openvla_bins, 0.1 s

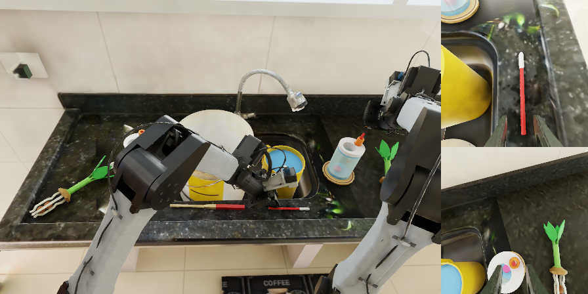R 428 -78 751, 19 -6 98, 95 25 -17, 27. L 158 154 784, 68 51 52, -1 72 -69, 30. Camera 702, 4 -70 -71

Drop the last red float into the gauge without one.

128 128 128 128 128 128 77 128 129 129 128 128 128 84
